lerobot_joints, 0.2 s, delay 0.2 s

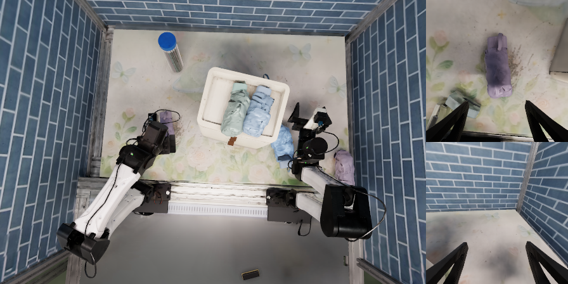R joints -1 84 11 69 8 -2, 360 -334 147, 98 -15 -9, -15 -99 5, 92. L joints -24 62 43 -53 -10 -27, 214 241 108, 35 3 -94, 9 -100 0, 89. Camera 124 24 926, 11 1 -99, 5 -100 -1
{"right_j1.pos": -0.6, "right_j2.pos": 84.1, "right_j3.pos": 10.8, "right_j4.pos": 68.7, "right_j5.pos": 7.6, "right_j6.pos": -2.4, "right_grip.pos": 100, "left_j1.pos": -24.5, "left_j2.pos": 62.1, "left_j3.pos": 42.7, "left_j4.pos": -52.5, "left_j5.pos": -9.8, "left_j6.pos": -27.4, "left_grip.pos": 97}

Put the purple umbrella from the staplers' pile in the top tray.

{"right_j1.pos": -0.6, "right_j2.pos": 84.1, "right_j3.pos": 10.8, "right_j4.pos": 68.7, "right_j5.pos": 7.6, "right_j6.pos": -2.4, "right_grip.pos": 100, "left_j1.pos": -24.0, "left_j2.pos": 60.9, "left_j3.pos": 40.6, "left_j4.pos": -49.4, "left_j5.pos": -9.9, "left_j6.pos": -27.4, "left_grip.pos": 97}
